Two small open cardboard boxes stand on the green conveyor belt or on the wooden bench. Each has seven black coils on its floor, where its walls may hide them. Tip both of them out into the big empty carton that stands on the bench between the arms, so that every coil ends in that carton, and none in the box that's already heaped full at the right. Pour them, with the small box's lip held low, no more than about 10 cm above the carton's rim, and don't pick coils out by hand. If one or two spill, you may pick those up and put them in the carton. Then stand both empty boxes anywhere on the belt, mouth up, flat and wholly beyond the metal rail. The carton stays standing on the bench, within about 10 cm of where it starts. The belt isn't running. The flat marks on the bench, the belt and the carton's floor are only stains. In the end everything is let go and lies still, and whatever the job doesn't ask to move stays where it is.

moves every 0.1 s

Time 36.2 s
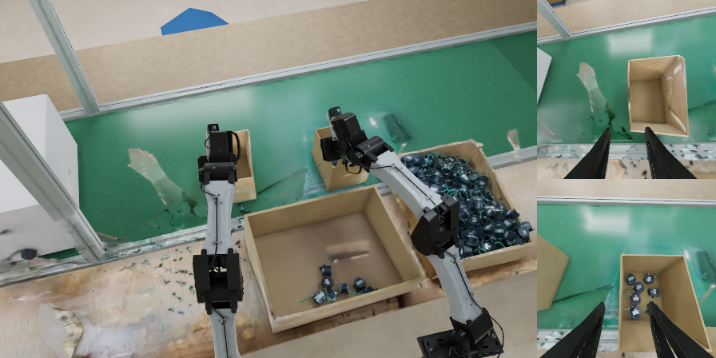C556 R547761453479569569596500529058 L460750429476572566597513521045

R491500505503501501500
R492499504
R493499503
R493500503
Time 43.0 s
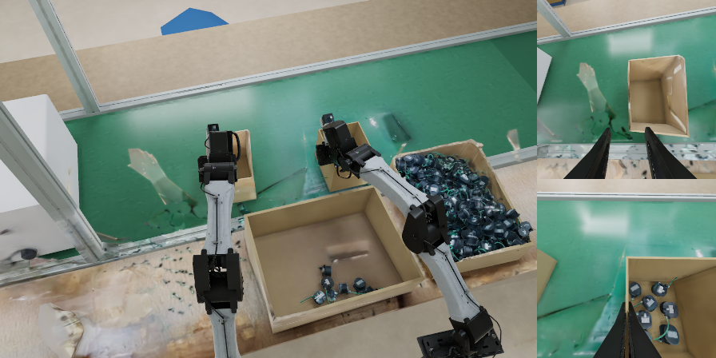C556 R544773460480567571596500527003 L460750429476572566597513521045

R497414509521501508497
R497416509520501508497
R497416509520501508497
R497416509520501508497
R497416509520501508497
R497416509520501508497
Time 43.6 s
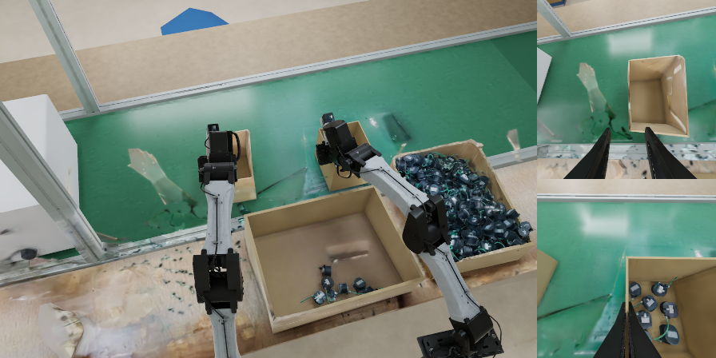C556 R544772460480567572596500527003 L460750429476572566597513521045

R497418509520501508497
R497425509519501507497
R502417501519500510497
R506413493517499511497
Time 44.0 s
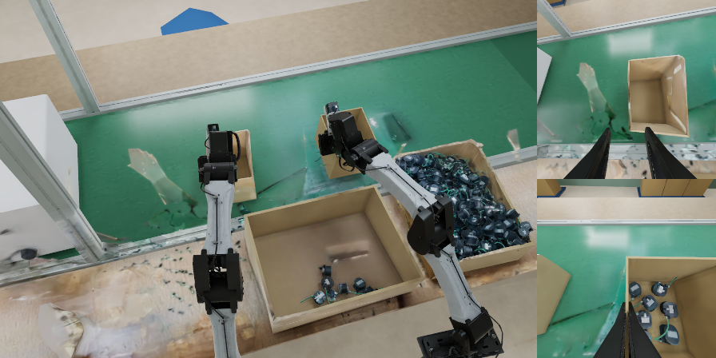C556 R544756460477557579596501527003 L460750429476572566597513521045

R511410484516499512497
R507428489513499510497
R507430487514498511497
R508435483513497512497
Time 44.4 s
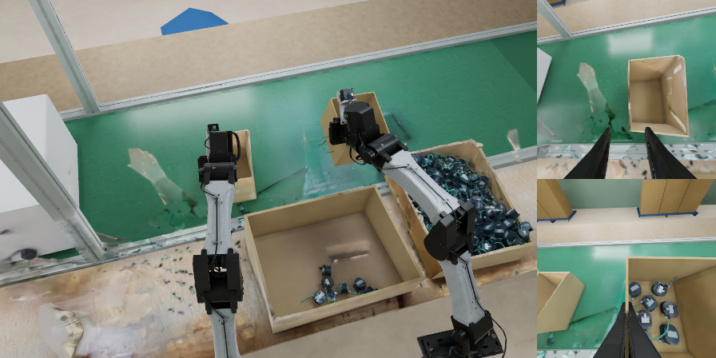C556 R547736456474547584596505527003 L460750429476572566597513521045

R511435476512497513497
R513428469513496516497
R514419466515496519497
R514419459516497521497
